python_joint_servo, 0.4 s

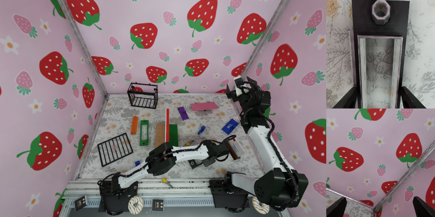R joints -7 69 60 14 -8 -34, 419 -334 423, 100 1 10, -5 -82 57, 92. L joints -76 142 122 -57 -12 -9, 164 -201 31, 25 -15 -96, -89 -43 -16, 60. Camera -117 65 878, 62 -1 -78, -1 -100 0
right.servo_j([-0.128, 1.204, 1.055, 0.245, -0.136, -0.591])
right.gripper.move(0.092)
left.servo_j([-1.329, 2.477, 2.127, -1.001, -0.212, -0.159])
left.gripper.move(0.060)

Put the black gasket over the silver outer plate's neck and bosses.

left.servo_j([-1.328, 2.477, 2.126, -0.998, -0.212, -0.159])
left.gripper.move(0.074)
